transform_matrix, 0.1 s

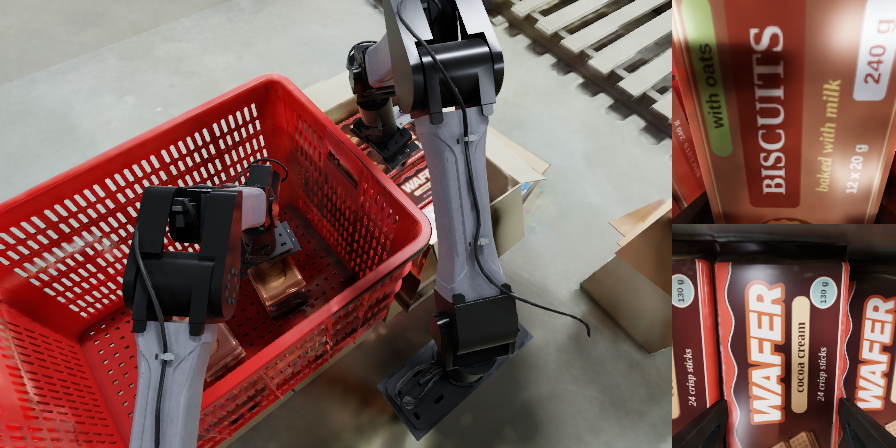R 387 -424 213, -1 -29 -96, -100 -2 1, 81. L 378 -102 119, 12 1 -99, -13 -99 -2, 85. Camera -6 2 911, 40 -30 -87, -60 -80 0
right matrix: 0.026 -1.000 -0.006 0.387 -0.957 -0.024 -0.289 -0.424 0.289 0.014 -0.957 0.213; gripper: 0.081
left matrix: 0.985 -0.126 0.115 0.378 -0.128 -0.992 0.007 -0.102 0.114 -0.022 -0.993 0.119; gripper: 0.085

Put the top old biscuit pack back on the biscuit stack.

right matrix: 0.026 -1.000 -0.010 0.386 -0.958 -0.022 -0.285 -0.424 0.285 0.017 -0.958 0.206; gripper: 0.080
left matrix: 0.984 -0.119 0.134 0.384 -0.119 -0.993 -0.011 -0.106 0.134 -0.005 -0.991 0.120; gripper: 0.078
